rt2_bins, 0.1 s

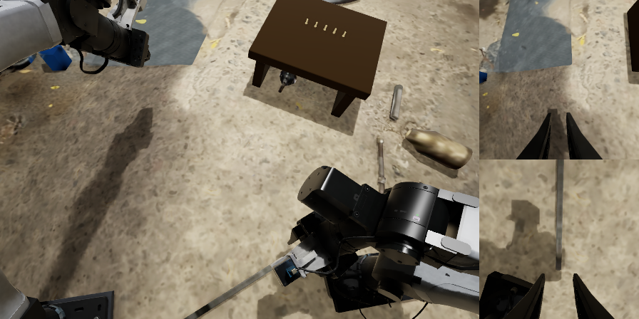R 61 -158 249, -13 32 -94, 93 37 -1, 43. L 517 126 320, 52 -23 -82, -41 -91 0, 23. Camera 58 -2 745, 38 -12 -92, -14 -99 7

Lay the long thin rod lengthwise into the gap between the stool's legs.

0 127 129 122 128 128 129 141 128 128 128 128 128 128 190
